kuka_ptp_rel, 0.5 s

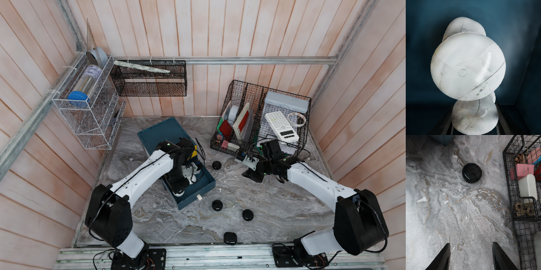R joints 20 84 54 -27 -17 -40, 322 -134 102, 37 46 -81, 88 -46 14, 50. L joints -31 92 76 -75 -1 25, 237 165 122, -2 2 -100, -84 -55 0, 48. Camera -111 66 888, 63 -1 -78, -2 -100 0

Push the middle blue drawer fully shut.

R: PTP_REL {A1 15.19, A2 -9.90, A3 -11.15, A4 12.38, A5 16.92, A6 20.21}
R: GRIP(48.9)
L: PTP_REL {A1 -0.04, A2 -0.05, A3 -0.09, A4 -0.59, A5 -0.04, A6 -0.07}
L: GRIP(63.4)
